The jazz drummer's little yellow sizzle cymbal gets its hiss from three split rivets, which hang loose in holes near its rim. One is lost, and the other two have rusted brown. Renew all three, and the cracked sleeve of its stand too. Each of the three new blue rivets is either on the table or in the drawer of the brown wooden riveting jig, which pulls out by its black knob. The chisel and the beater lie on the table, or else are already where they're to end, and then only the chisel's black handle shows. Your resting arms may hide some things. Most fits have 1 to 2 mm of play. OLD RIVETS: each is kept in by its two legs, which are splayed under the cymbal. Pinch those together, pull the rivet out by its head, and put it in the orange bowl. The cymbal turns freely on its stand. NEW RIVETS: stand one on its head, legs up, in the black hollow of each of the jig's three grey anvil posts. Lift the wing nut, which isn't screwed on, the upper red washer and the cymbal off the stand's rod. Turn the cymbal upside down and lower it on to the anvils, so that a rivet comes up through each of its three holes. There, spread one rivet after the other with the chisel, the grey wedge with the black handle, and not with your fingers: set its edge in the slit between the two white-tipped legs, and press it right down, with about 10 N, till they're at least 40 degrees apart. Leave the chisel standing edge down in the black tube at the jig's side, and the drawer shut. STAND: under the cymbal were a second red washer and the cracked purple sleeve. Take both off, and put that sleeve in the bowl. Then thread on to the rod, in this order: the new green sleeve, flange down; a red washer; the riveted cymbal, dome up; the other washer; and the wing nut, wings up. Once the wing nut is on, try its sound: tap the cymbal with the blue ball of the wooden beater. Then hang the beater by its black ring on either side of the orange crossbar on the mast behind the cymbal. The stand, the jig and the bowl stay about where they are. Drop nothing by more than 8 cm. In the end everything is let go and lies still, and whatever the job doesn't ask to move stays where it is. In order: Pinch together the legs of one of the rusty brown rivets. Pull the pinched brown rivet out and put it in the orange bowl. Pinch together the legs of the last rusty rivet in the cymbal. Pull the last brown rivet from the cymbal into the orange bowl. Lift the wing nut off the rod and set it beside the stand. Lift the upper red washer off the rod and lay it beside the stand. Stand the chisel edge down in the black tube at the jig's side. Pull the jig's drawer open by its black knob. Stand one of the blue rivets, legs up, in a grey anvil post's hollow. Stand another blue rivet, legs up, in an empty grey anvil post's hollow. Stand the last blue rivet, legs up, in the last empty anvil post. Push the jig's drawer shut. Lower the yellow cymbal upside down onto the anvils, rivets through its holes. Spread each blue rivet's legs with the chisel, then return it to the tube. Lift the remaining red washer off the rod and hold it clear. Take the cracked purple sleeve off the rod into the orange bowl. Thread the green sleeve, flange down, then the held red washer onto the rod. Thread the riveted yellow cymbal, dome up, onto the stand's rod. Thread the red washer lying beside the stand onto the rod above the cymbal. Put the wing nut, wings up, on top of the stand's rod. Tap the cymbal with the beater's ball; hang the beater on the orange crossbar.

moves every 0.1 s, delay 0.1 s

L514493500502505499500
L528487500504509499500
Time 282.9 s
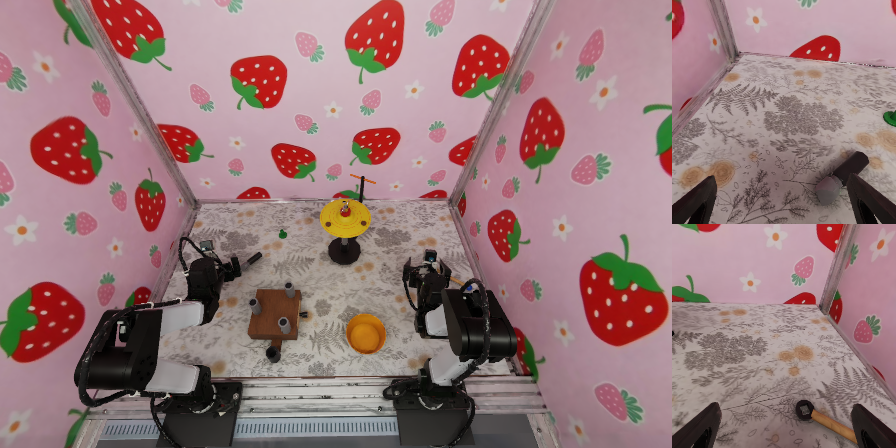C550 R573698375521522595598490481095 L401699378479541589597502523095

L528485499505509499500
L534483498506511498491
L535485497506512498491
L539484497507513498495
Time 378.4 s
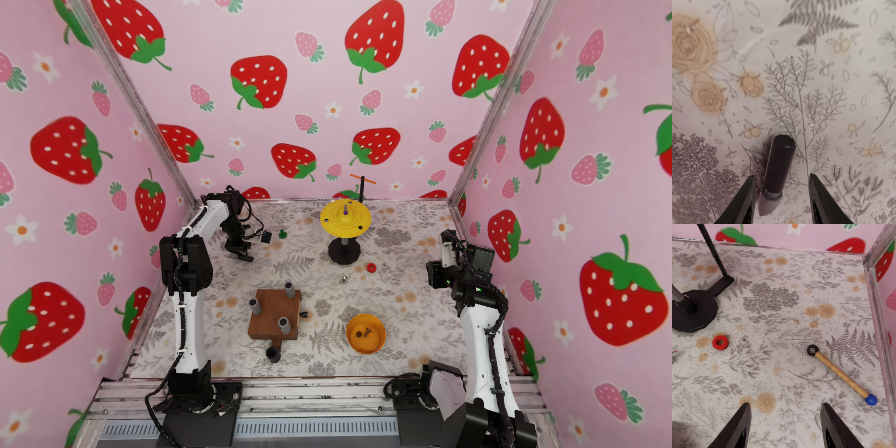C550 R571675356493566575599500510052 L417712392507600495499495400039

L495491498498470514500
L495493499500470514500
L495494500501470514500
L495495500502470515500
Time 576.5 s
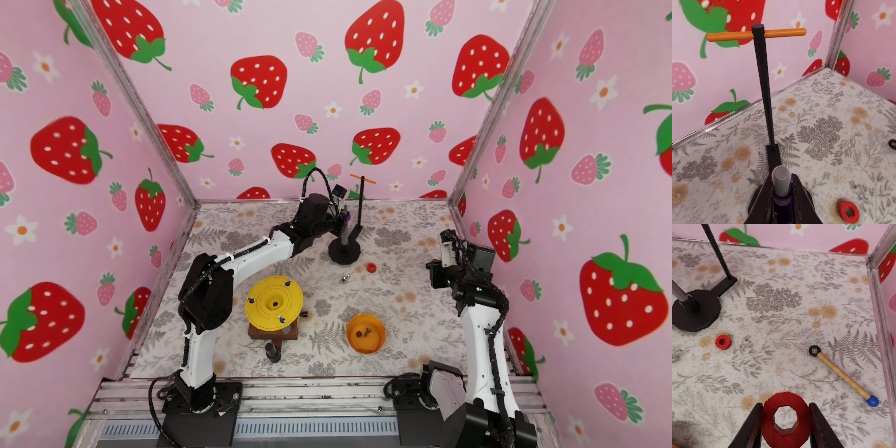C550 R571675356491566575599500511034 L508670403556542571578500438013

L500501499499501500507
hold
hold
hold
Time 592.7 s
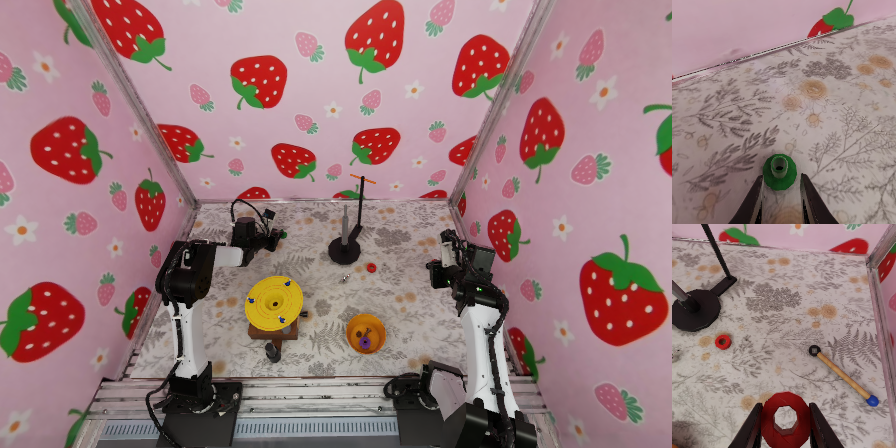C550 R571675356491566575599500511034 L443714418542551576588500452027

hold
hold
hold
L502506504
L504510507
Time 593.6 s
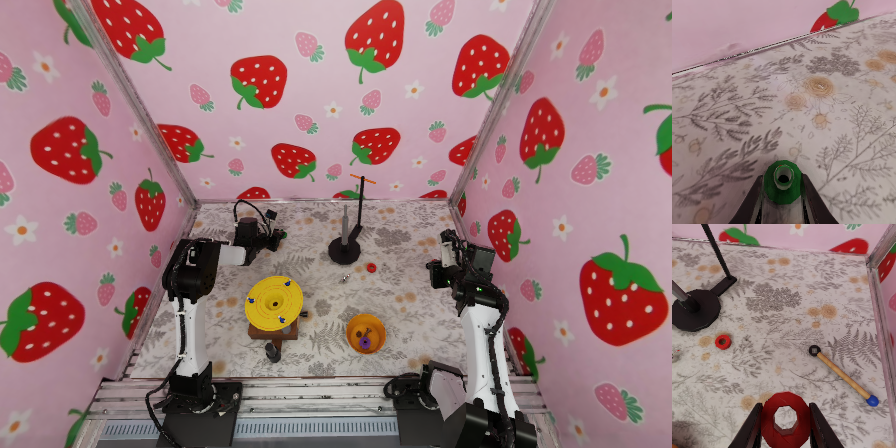C550 R571675356491566575599500511034 L444719421542551575587500451027

L504503503
L505506503
L505508503499500500500
L505507503
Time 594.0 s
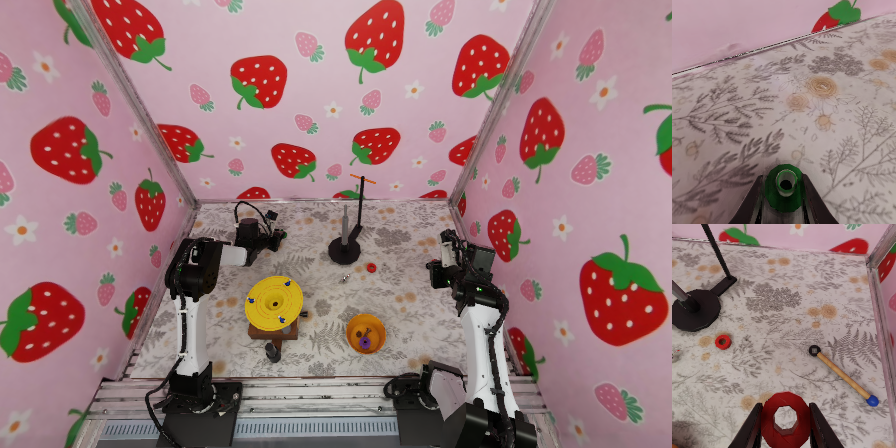C550 R571675356491566575599500511034 L444721422542550576587500451027

L504504502
L504503499
L504503498
L504503498
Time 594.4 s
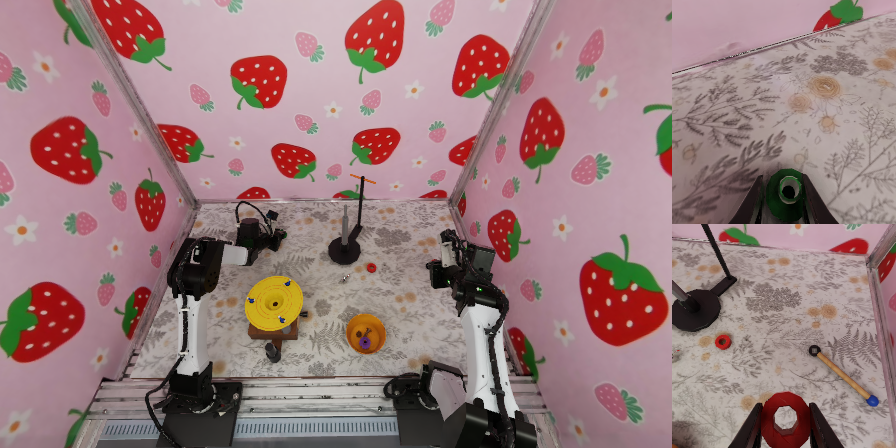C550 R571675356491566575599500511034 L444721423542550576587500451027

L504503498499500500495
L504503498499500500495
L503503498499500500495
L502502498499499500495
L499501499499499500495
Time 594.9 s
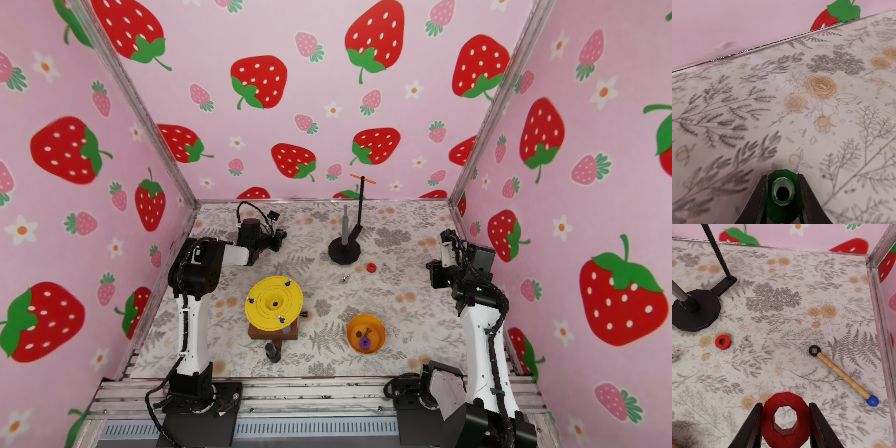C550 R571675356491566575599500511034 L445721423543550576587500451020

L499501499499499500495
L498501499499499500495
L498501499499499500495
L499501499499499499495
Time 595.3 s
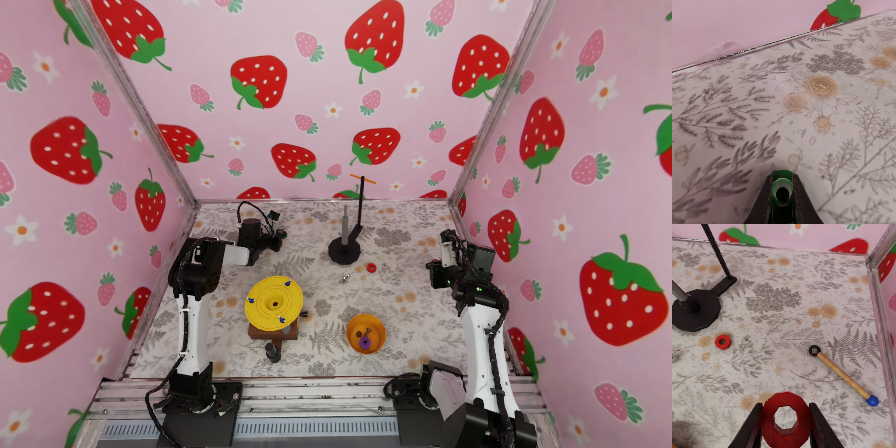C550 R571675356491566575599500511034 L445721423542550576587501451014

L499501499499499499495
L499501499499500500495
L499501499499500500508
L499501499
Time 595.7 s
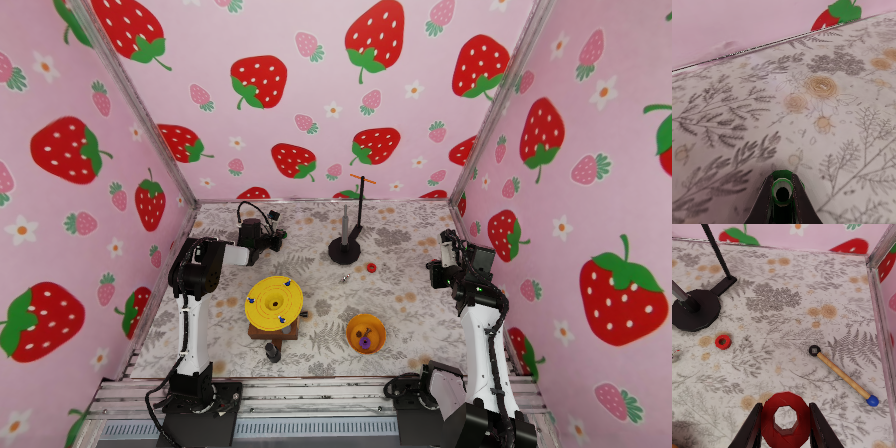C550 R571675356491566575599500511034 L445721423542550576587500451014

hold
L500501499
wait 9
L501487498499500500505
L502474497
L512459493
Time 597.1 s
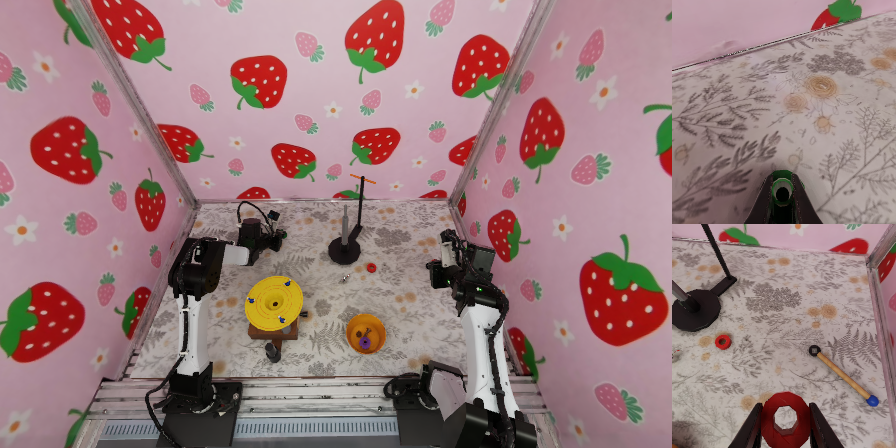C550 R571675356491566575599500511034 L445721422542552574587499451014

L522444491
L533432490505500499500
L538428488506500499500
L537430488506498499500
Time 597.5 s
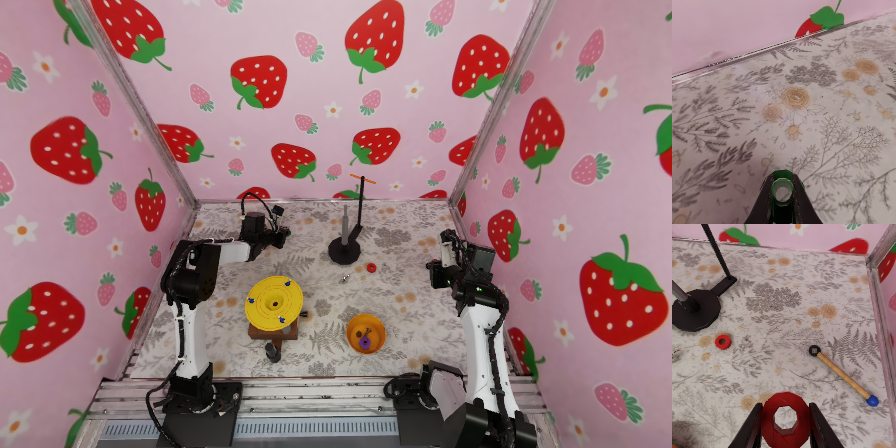C550 R571675356491566575599500511034 L453710418543554572586498450014

L536432488505497499500
L536431490505496498500
L537428490505496498500
L538427490505496498500
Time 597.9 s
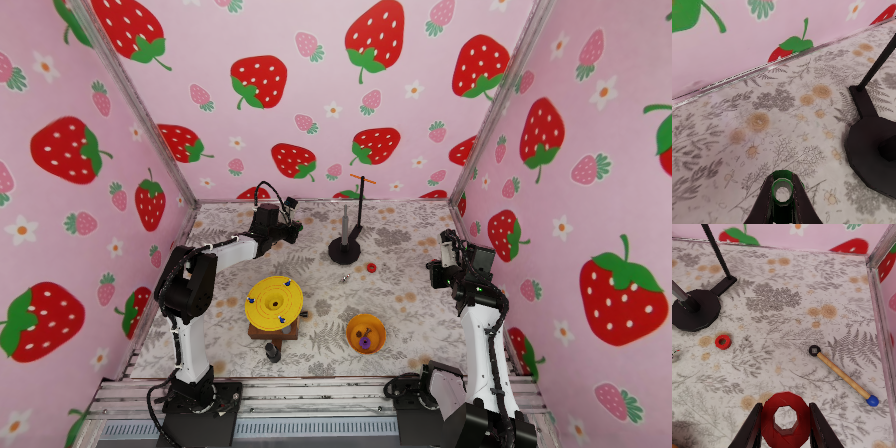C550 R571675356491566575599500511034 L469692412544555571586499448014

L538428490505496498500
L539430490505496498500
L538432489504495498500
L539434489504495498500
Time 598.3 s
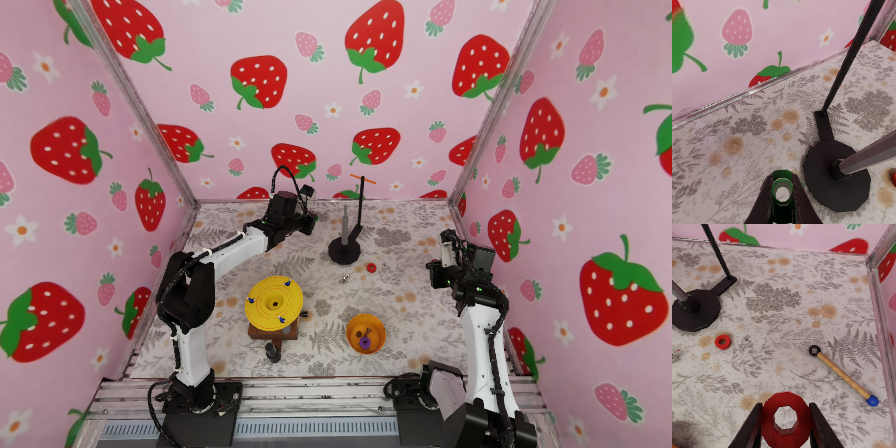C550 R571675356491566575599500511034 L484675408544553572585500448014

L540436490503495498500
L541444492502495498500
L543457495500495499500
L531484498498495501500
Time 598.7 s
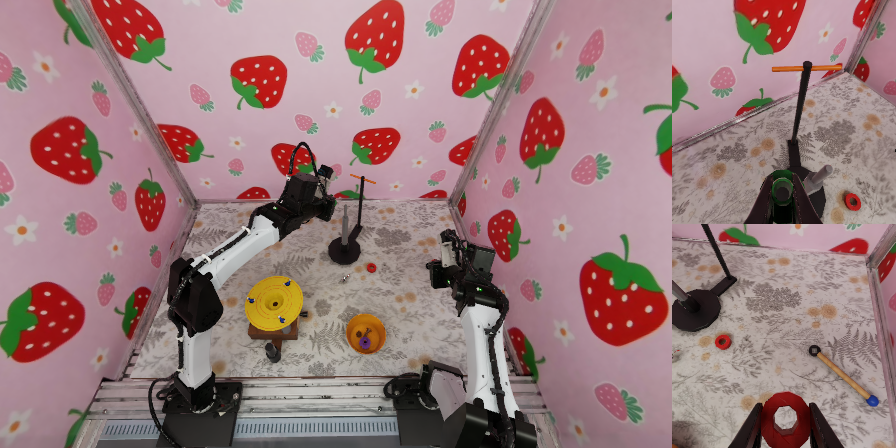C550 R571675356491566575599500511034 L498653404546548575585499448014

L519503500497496503500
L508514501497496503500
L505509505499495501500
L506500506502496499500
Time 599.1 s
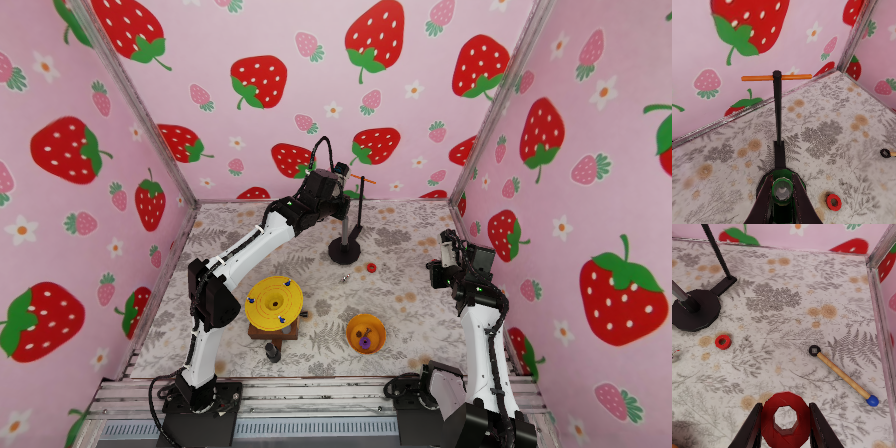C550 R571675356491566575599500511034 L506654401543553573586500449014

L505495507504497497500
L506495506505498497500
L505498506505498497500
L504498507505498497500
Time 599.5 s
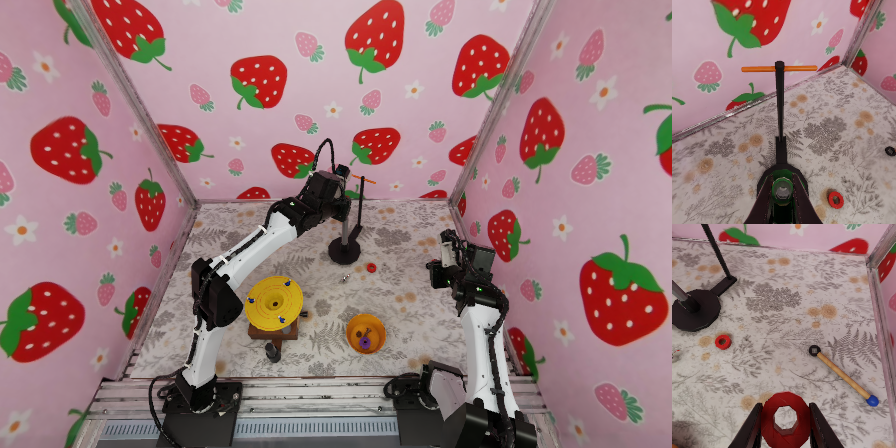C550 R571675356491566575599500511034 L506655402542554573587500450014

L504496506505498497500
L503493505504498497500
L503493505504499497500
L503493505504499497500
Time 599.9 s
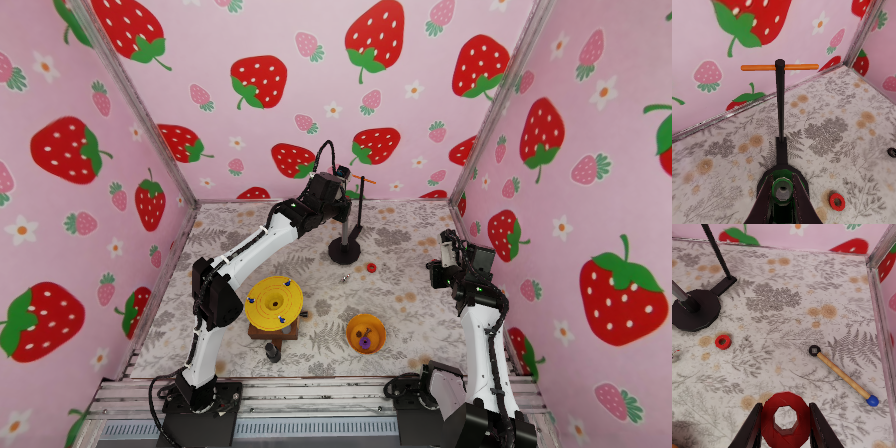C550 R571675356491566575599500511034 L507656402542554573587500450014

L503493505504499497500
L503493505504499497500
L503493504503499497500
L502494503503499498500
L502496502
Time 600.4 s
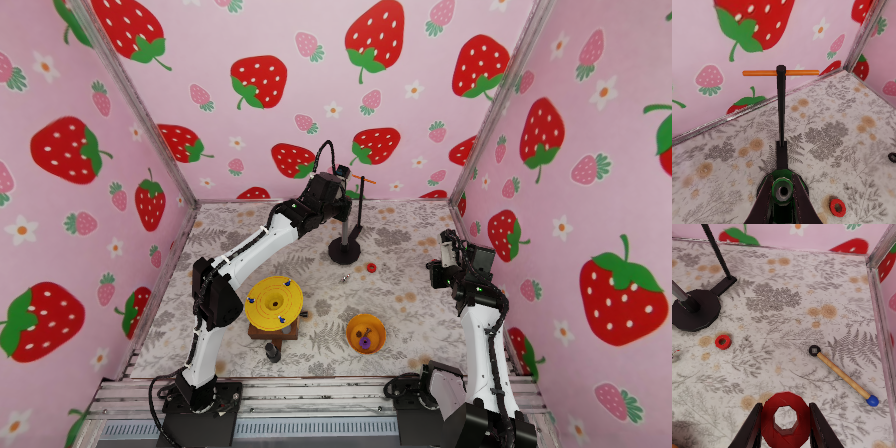C550 R571675356491566575599500511034 L507655403542551575587500451014

L501498501
hold
hold
hold
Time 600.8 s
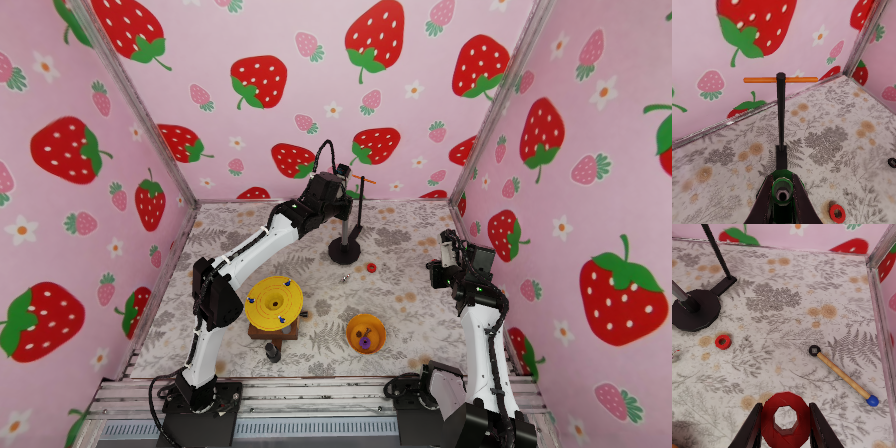C550 R571675356491566575599500511034 L507654403542550576587500452014

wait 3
L500504499
L500507498499501501500
L500506499
hold
L500495499
L500495499
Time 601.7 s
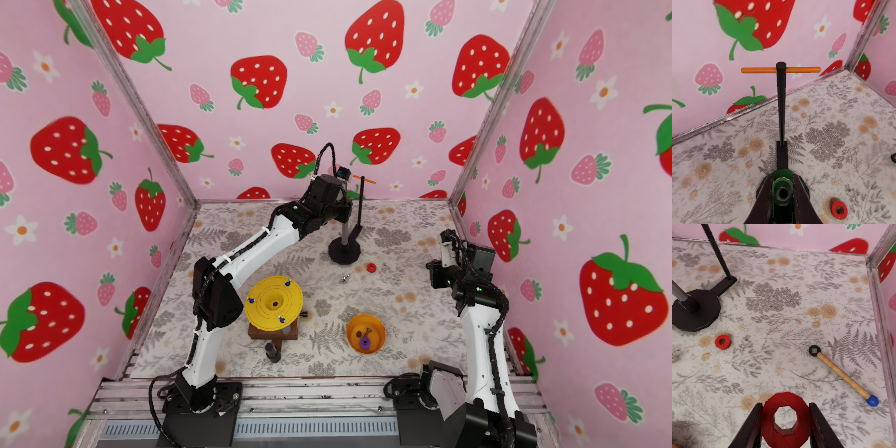C550 R571675356491566575599500511034 L507657403542551575587500451014

L500495499
L500495499
L501495499
L500496499
L500496499
L500496499
L500496499
L500496499
L499496499
L499496499
L499496500
L499496500
L500497499
L500497499
L500497500
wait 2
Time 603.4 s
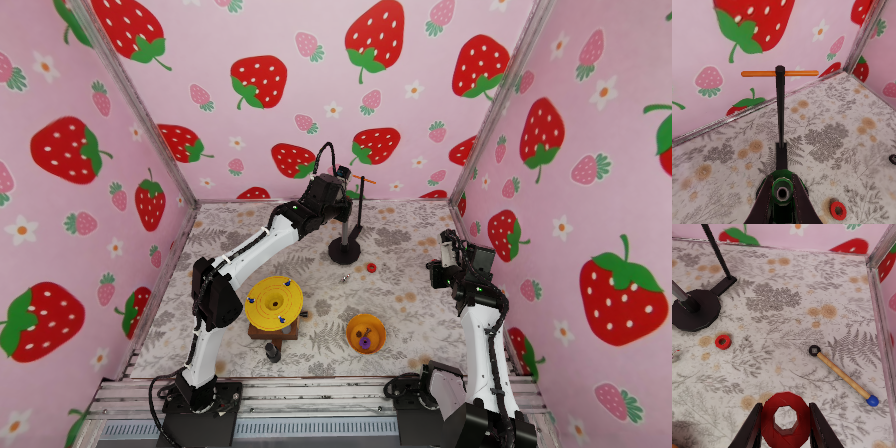C550 R571675356491566575599500511034 L507656403542551575587500451014

hold
L500501500
L500502501
L499503501
L499505500
L500507500
L500510500
L500507500
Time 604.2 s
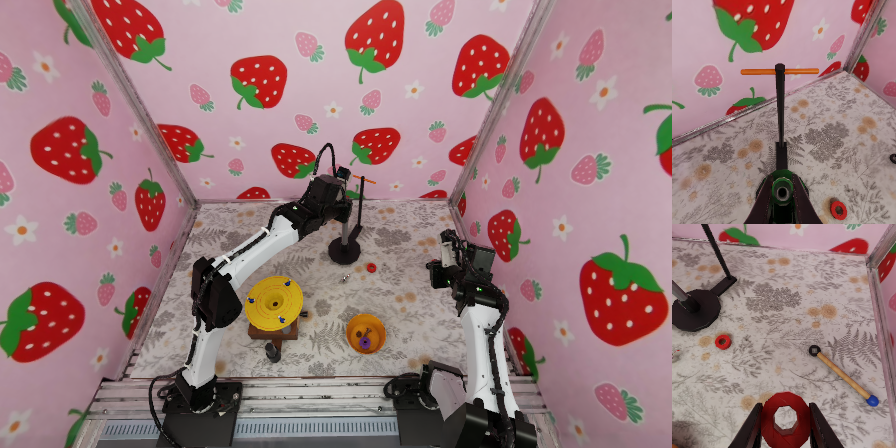C550 R571675356491566575599500511034 L507657403542551575587500451014

L500504500
hold
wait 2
L501504500501500498500
L501507501502500497500
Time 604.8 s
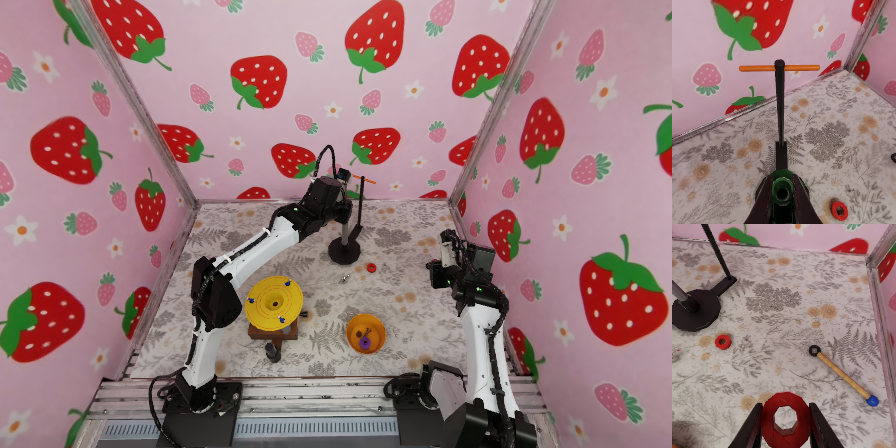C550 R571675356491566575599500511034 L507658403542550575587500451014

L501512502
L501515502
L502517501
L501516501
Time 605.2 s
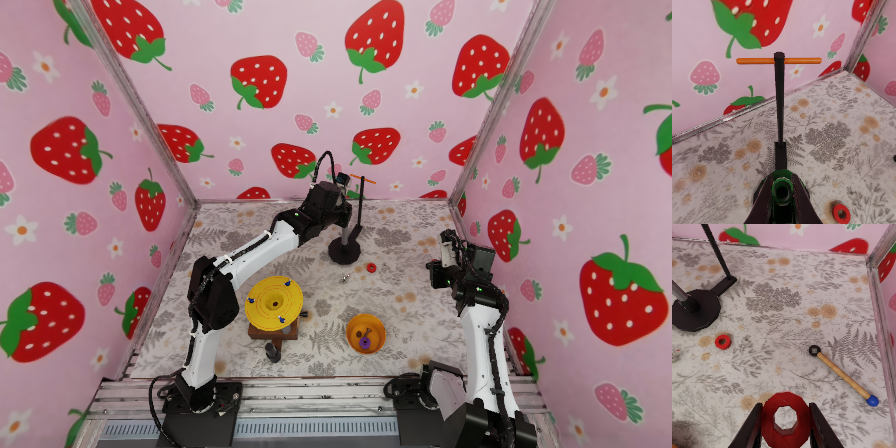C550 R571675356491566575599500511034 L508662403543549576587500451014

L501514501
L501512501
L501507501
L500506501500499499500
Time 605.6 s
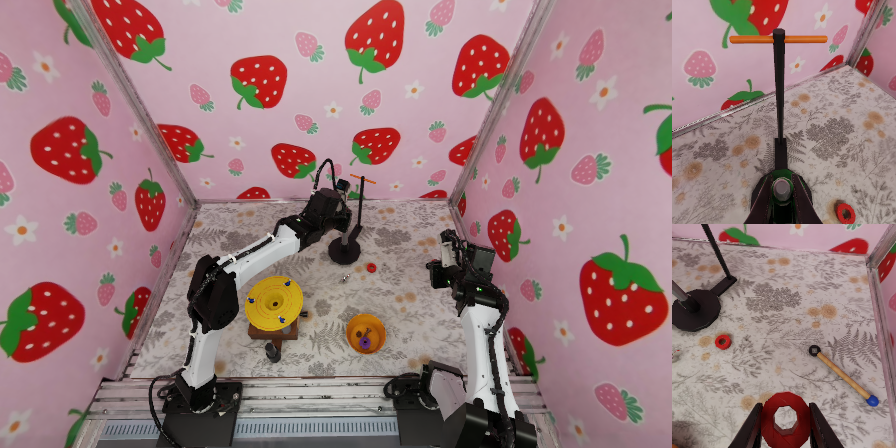C550 R571675356491566575599500511034 L508667403543549576587500451014

L500506500
L500509500499499500500
L499511500
L499512500498500500500
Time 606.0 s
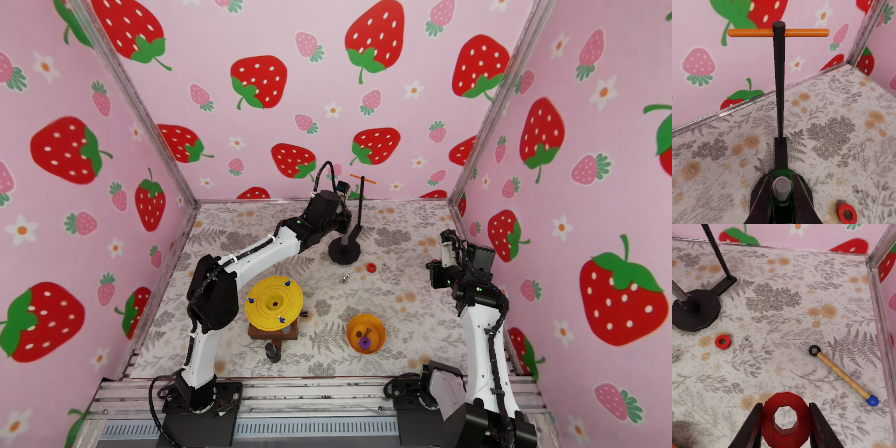C550 R571675356491566575599500511034 L507669403543549576587500451014

L499511500
L500508499
L499507499
L499507499
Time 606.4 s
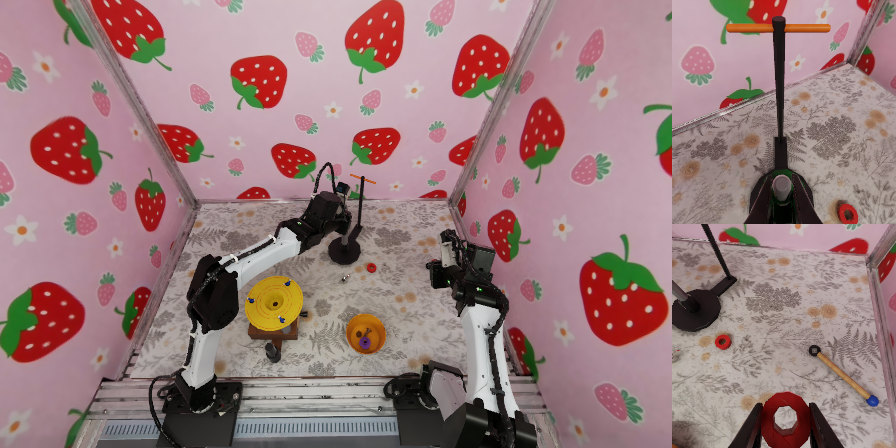C550 R571675356491566575599500511034 L507670403543549576587500451014

L499507499498499501518
L499507499498499501518
L499507499498500501512
L499507500
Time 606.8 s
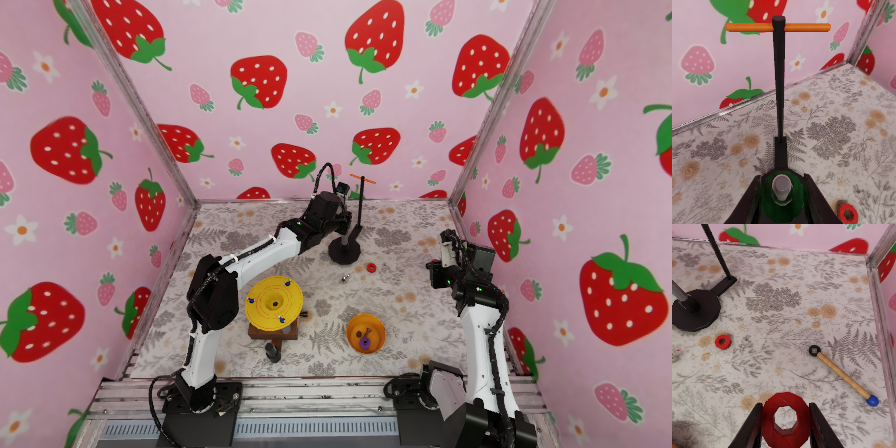C550 R571675356491566575599500511034 L507670403543549576587500451031

L500506499
L499505500
L499505500
L499504500
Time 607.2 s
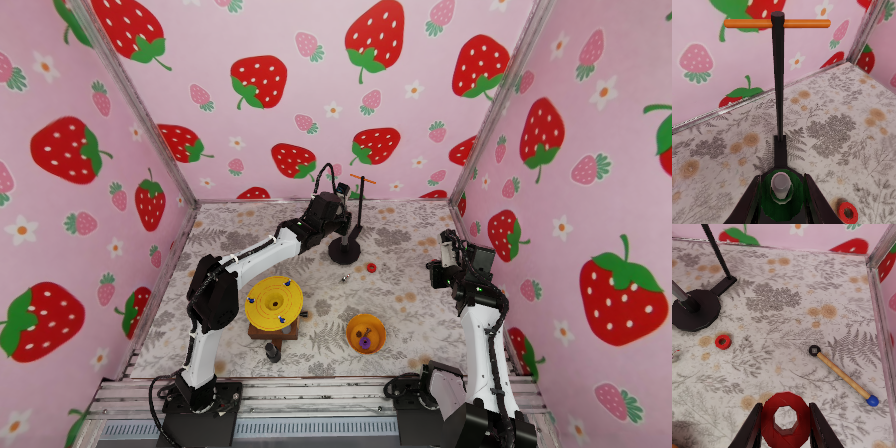C550 R571675356491566575599500511034 L507671403543550575587500451031

L500503501
L500503501
L500502501
L500502501
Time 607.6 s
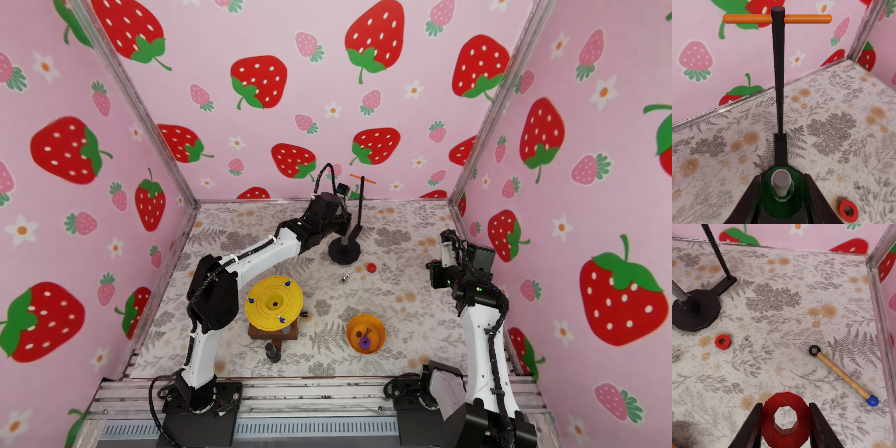C550 R571675356491566575599500511034 L507671402543550575587500451031

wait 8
R489496508 L496492494
R477491516 L492484486
R474489519500499500500 L490480483
R475482524 L478477479500498500500
R477479527502504500500 L470474477501497499500
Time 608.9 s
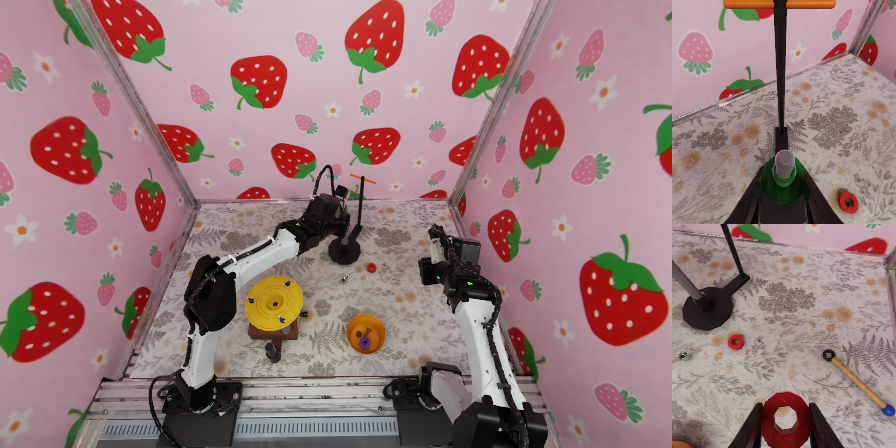C550 R563674360488568572599501516034 L505671400542553574587500451031

R472477530502503500500 L462478476501496499500
R481481524502504500500 L470481485501496499500
R483482523502504500500 L467485489501495499500
R480482523502504500500 L464490488501495499500
